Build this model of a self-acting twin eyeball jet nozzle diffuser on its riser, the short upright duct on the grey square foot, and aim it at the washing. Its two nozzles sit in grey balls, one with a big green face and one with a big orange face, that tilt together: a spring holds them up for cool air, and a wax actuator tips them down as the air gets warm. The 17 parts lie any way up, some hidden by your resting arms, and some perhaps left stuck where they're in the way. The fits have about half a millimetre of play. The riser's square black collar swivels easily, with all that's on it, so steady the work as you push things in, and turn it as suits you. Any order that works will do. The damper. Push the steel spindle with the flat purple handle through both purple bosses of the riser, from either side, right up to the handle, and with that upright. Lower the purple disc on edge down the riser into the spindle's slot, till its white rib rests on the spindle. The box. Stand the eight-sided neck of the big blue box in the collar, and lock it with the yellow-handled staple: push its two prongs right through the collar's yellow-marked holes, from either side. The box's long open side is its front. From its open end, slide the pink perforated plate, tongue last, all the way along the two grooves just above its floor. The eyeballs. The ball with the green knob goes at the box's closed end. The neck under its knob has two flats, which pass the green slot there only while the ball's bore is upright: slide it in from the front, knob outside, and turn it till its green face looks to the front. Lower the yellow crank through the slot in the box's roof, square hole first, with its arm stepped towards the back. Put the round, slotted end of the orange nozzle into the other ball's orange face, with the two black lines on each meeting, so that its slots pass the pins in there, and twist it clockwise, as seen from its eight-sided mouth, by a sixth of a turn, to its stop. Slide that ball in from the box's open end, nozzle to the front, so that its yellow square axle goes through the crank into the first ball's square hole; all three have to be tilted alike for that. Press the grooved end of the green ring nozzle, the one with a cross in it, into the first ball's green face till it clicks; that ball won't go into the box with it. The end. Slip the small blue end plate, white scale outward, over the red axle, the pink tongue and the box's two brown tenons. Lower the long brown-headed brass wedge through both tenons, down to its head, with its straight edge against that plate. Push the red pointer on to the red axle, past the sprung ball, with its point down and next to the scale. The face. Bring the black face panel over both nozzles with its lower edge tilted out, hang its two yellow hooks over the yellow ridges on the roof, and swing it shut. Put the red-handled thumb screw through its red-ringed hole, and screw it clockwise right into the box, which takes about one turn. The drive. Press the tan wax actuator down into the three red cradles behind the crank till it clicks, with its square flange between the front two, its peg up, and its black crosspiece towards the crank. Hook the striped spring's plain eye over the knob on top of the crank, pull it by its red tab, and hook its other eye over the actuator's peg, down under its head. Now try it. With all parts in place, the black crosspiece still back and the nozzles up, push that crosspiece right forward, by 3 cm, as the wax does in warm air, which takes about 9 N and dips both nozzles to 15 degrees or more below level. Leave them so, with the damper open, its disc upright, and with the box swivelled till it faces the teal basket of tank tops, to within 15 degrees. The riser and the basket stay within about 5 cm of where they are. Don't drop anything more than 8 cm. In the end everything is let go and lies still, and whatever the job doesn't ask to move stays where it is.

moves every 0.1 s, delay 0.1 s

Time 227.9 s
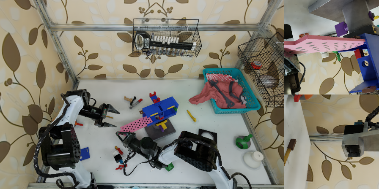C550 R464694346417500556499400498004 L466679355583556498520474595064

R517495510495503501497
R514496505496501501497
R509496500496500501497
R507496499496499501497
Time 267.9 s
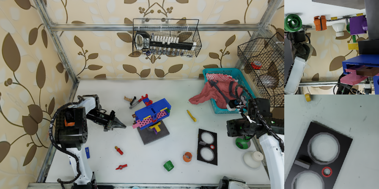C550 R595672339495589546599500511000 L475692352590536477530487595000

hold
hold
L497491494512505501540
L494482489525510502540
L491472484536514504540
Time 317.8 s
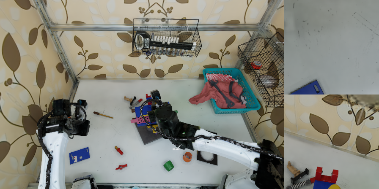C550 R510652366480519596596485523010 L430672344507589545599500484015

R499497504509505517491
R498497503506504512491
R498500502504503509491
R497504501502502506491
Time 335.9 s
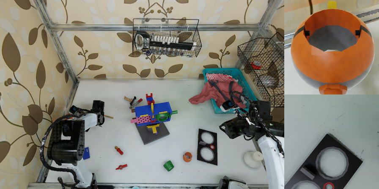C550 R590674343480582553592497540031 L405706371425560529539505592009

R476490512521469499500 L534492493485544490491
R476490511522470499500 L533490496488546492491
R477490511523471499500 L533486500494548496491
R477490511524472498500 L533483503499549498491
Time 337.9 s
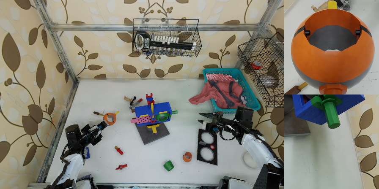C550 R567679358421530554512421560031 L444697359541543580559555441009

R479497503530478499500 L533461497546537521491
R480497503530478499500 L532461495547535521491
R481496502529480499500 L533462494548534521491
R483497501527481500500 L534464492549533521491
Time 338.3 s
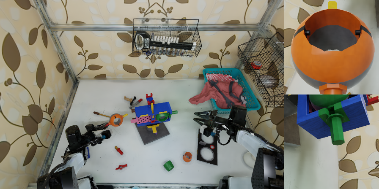C550 R562681361413519545500408540031 L451693359559527576530580448009

R486494499522485501500 L538467494541527516491
R489494498517488501500 L541470494533521512491
R492493496511491501500 L535473495525515507491
R494495495506493501500 L524478497519510505491
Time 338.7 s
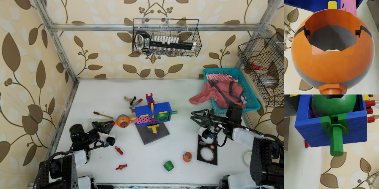C550 R559681362409512539496402521031 L461689358573515566508595469009

R495497495503494502500 L511483500514505503491
R495497496502495502500 L507487500510503502491
R495498496501495502500 L505488499509503501491
R496498497500496501500 L505489499508502501491
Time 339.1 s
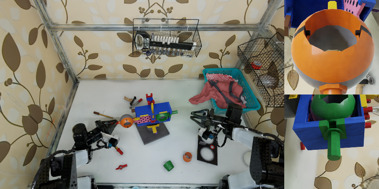C550 R559681362407510536496402517031 L464687358576512564504597477009

R498498498 L504489499507502500491
R499498500 L504489498507503500491
L503490498506502500491
L503493498504502500491
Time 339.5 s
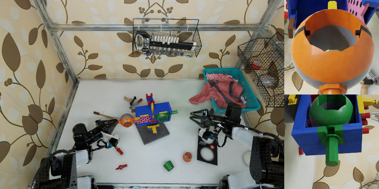C550 R558680361406509534496401516031 L464685358576510565503598481009

L503496497
L502498498
L502499498
hold
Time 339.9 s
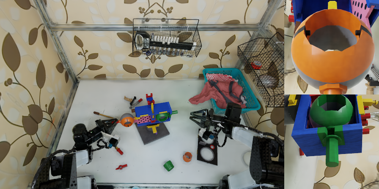C550 R558680361406510534496402517031 L465684358576509564503599484009

hold
hold
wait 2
R492501504
R483502507
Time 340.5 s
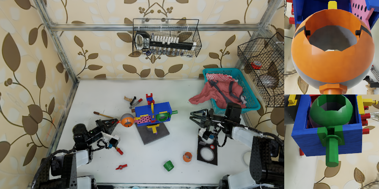C550 R557680361406510533496402517031 L465684358577508564503599484009

R476503510501502500500
R476505513501504500500
R478506514500505500500
R479504515500506500500
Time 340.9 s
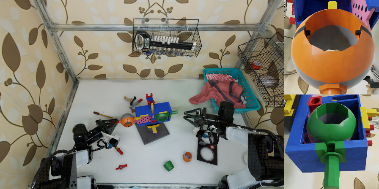C550 R549681363405509530495401515031 L465684358577508563503599484009

R479503515501506500500
R480502515501506500500
R483502515501506501500
R486499516501506501500
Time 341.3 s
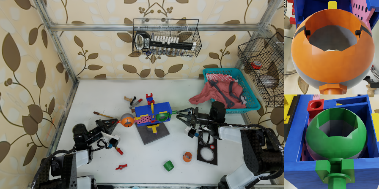C550 R540683365405510530495401516031 L465684358577508563503599484009

R491496515502506501500
R494494513502505501500
R499496509501505500500
R501497508501504500500
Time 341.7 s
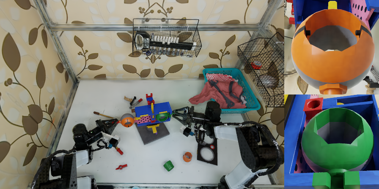C550 R536683367405510531495401516031 L465684358577509563503599483009

R502497506501504500500
R502497506501504500500
R502498505500504500500
R502498505500503501500
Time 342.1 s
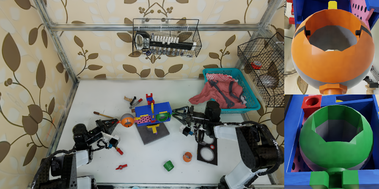C550 R536683368406510532495401515031 L465684358577509563503599483009

R501498503
R501498502
hold
hold
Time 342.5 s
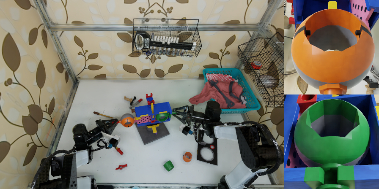C550 R537683369406509534496401515031 L465684358577509563503599483009

hold
R500502499
R500503499
R500503499
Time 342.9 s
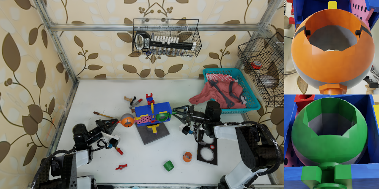C550 R537682369406509534496401515031 L465684358577509563503599483009

R500502499
hold
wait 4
R500501499500500499495
R500501499500500499495
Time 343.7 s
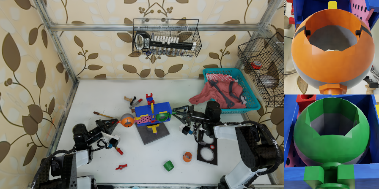C550 R537683369406509534496401515030 L465684358577509563503599483009

R500500499500500499494
R500500500501500500494
R500499500501500500494
R500498500501500500494
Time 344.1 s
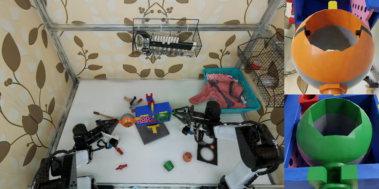C550 R537683369407509534496401516022 L465684358577509563503599483009

R500498500501500500494
R500498500501500500494
R500499500501500500494
R500499500501500500495
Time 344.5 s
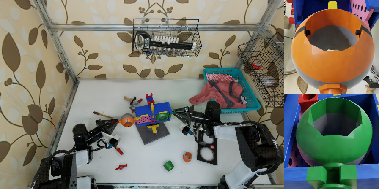C550 R537683369407509534496401516017 L465684358577509563503599483009

R500499500501500500495
R500499500500500500507
hold
hold
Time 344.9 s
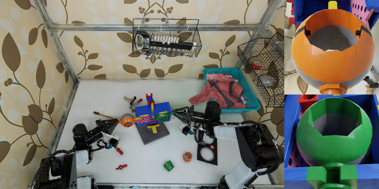C550 R537683369407509534496401515017 L465684358577509563503599483009

hold
L504500501
L508500502
L511500503500501500491
L511499504
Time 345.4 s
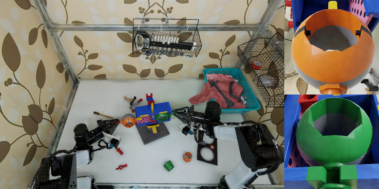C550 R537683369407509534496401515017 L467684357578509562503598483009

L510499506501500499491
L510498507
L510497508
L510495508503498499491
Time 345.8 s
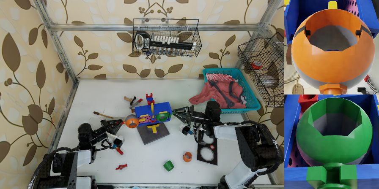C550 R537683369407509534496401515017 L472685357579510560502598481009

L510494508503498499491
L510495509502498500491
L510496508
L509497508
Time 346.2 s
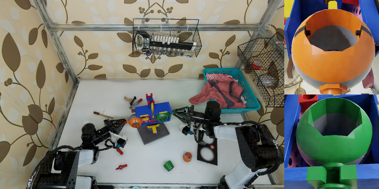C550 R537683369407509534496401516017 L476684357579508560503598483009

L506499508
L503499508
L501499508
L500499508
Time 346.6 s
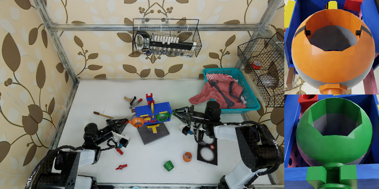C550 R537683369407509534496401516017 L478684357579508561503599483009

L500499507
L500499507
L500499506
L500499504
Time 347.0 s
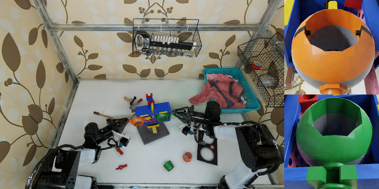C550 R537683369407509534496401516017 L478684359579509561503598483009

L500499502
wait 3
L502498500501500499491
L503498500
L504498500
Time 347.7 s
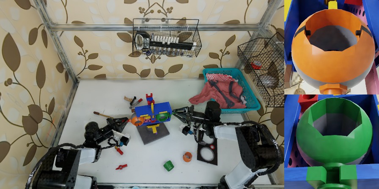C550 R537683369407509534496401516017 L478684359578509562503598482009

L504498500
L504498501
L504498502
L503498501
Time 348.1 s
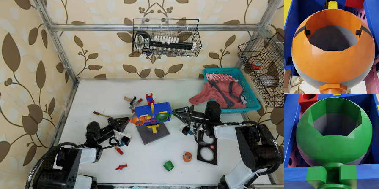C550 R537683369407509534496401516017 L480684360578509562503598482009

L502498500
hold
hold
hold
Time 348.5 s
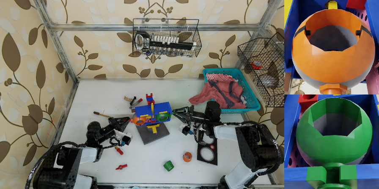C550 R537683369407509534496401516017 L480684360578509562503598482009

hold
hold
hold
L502499500
L505499501
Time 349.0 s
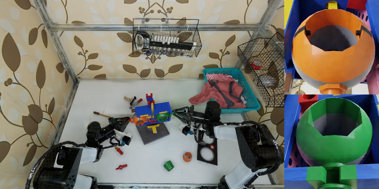C550 R537683369407509534496401516017 L480684360578508562503598483009

L507500501
L508499502
L509499502
L509499502
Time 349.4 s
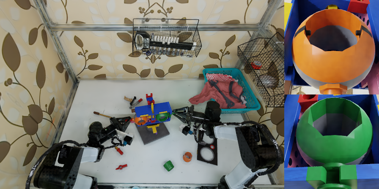C550 R537683369407509534496401516017 L483684360578508562503599484009

L509499502
L509499502
L510499501500502499491
L510498499
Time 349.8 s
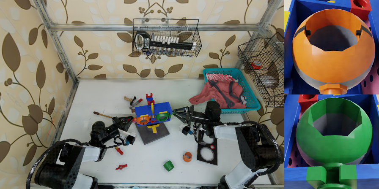C550 R537683369407509534496401516017 L485684361578508562503599483009

L508498499500503499491
L505498498
L504498498
L504498498
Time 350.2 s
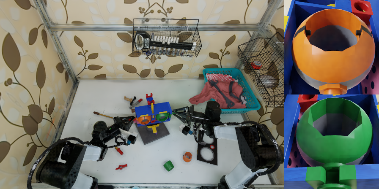C550 R537683369407509534496401516017 L487684361578508562503599483009

L504498498
L504498498
L504498498
L504498498
L504498498
L502499499500501500514
L500499500500500500512
L500499500500500500510
L499503499
L499503499
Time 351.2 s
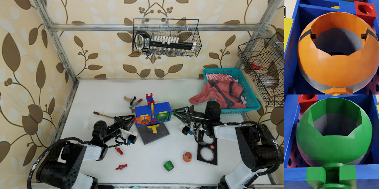C550 R537683369407509534496401516017 L487683361578507562504599484020

L499503499
L499503499
L499503499
L499503499
L499503499
L499503499
L499503499
L499503499
L499503499
L499503499
L499502500
L498501500
L498501501
L498501501
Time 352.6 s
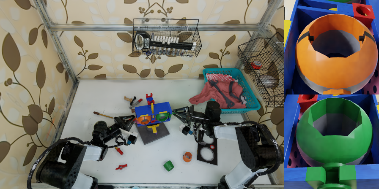C550 R537683369407509534496401516017 L487683361579507561504599484020

L498502501
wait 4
L489500492
L477500484
L479499469492503503500
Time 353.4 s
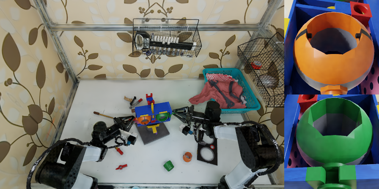C550 R537683369407509534496401516017 L483684359577508563504598483020

L489498457485507505500
L508503446473513511500
L519519441461516516500
L526531442452517523500
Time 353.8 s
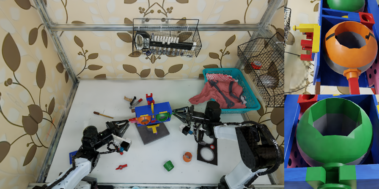C550 R537683369407509534496401516017 L481676348579512560500598479020

L528535437449517528500
L527535440452516534500
L526532447457515537500
L529534461462514540500
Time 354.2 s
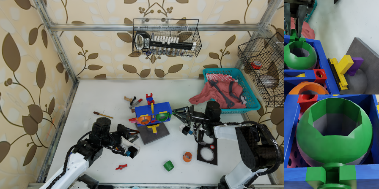C550 R537683369407509534496401516017 L496678331580554525467575443020

L532530470467514540500
L536521477473515539500
L537514481478516539500
L533511483482516536500
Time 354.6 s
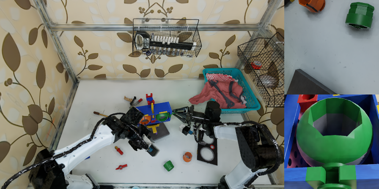C550 R537683369407509534496401516017 L510685326558581495436541435020

L526511482485516535500
L510510481488513529500
L500507483490510523500
L489504485492506515500
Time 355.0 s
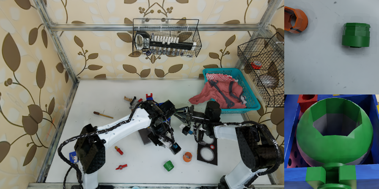C550 R537683369407509534496401516017 L525687324531593479420514442020

L488502488494504510500
L490502490496503507500
L494502493497503504500
L497501495497503503500
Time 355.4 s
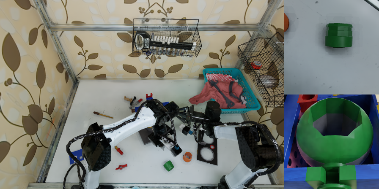C550 R537683369407509534496401516017 L522688322522594475418505444020

L498501496497503502500
L499501496497502502500
L499502496498501501500
L500501497
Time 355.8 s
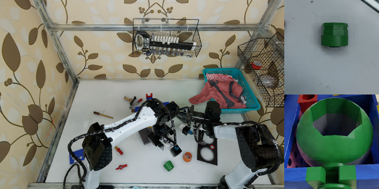C550 R537683369407509534496401516017 L522688322520594473416502445020

L501500498
L501500498
L501500498
L501500498
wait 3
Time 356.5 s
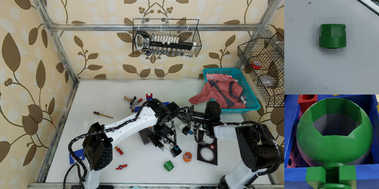C550 R537683369407509534496401516017 L522688321520594473416502446020

hold
L501509498497500496540
L502518496495501491540
L504523495494502487527
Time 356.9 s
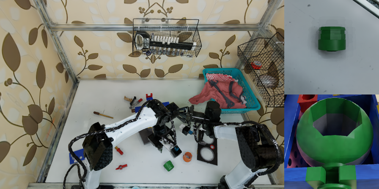C550 R537683369407509534496401516017 L521692319519593468416499446059

L508517498496502482507
L513510501498501477500
L515508502498502475500
L516509502498502475500
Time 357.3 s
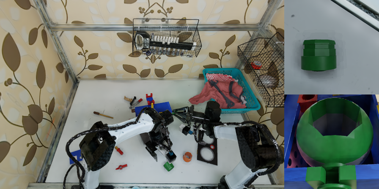C550 R537683369407509534496401516017 L520702316527588461415502447065

L516511502498502475500
L516511502499502475500
L516510502499503475500
L518508503500503475500
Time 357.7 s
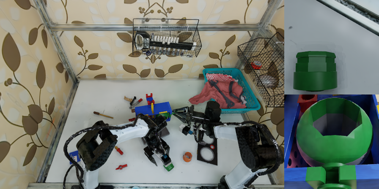C550 R537683369407509534496401516017 L521710314540579455416512447065

L518508503501502475500
L518509501501502480500
L518510500501501484500
L519508501502501488500
